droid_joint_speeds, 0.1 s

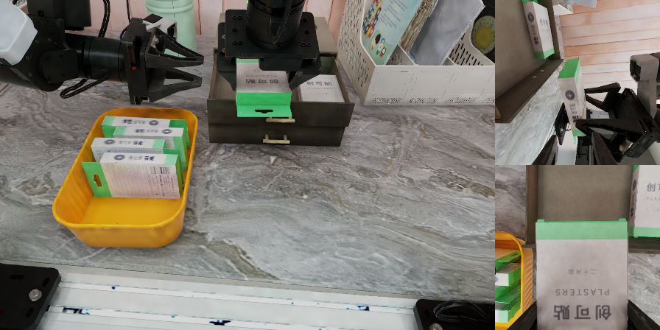R joints 56 100 87 -61 16 47, 253 -15 159, 36 6 -93, 12 -99 -2, 71. L joints -12 93 30 44 72 -66, 277 80 157, 8 -99 -11, -10 -11 99, 31. Camera -163 -16 397, 73 3 -69, 7 -100 3

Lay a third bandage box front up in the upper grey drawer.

[-0.24, 0.17, 0.16, 0.09, -0.02, -0.19, 0.26, -0.02, -0.29, 0.48, -1.86, -0.69, 1.55, 0.67]
